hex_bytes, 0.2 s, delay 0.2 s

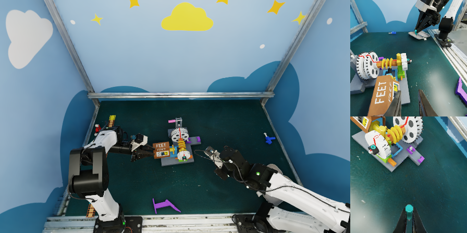R 199 748 347, -27 73 63, 64 -35 68, 9. L -95 741 389, 96 28 1, 1 1 -100, 24. Camera 906, 1 78 63, 100 -2 0

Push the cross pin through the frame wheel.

8E371D86777F8AA8EDFFF800800800800800800BEF
